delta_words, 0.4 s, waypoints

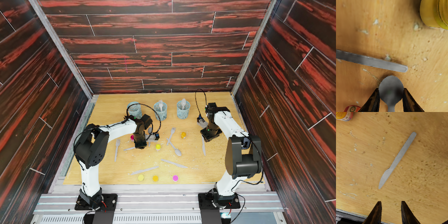R 223 783 415, 0 100 -1, 88 1 48, 28. L -174 868 418, -1 100 0, 22 0 -98, 31. Camera 881, -1 78 62, 100 1 0

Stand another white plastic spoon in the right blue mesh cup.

R right 0 open 1 L right 2 up 57 away 2 tipaway 0 close 4
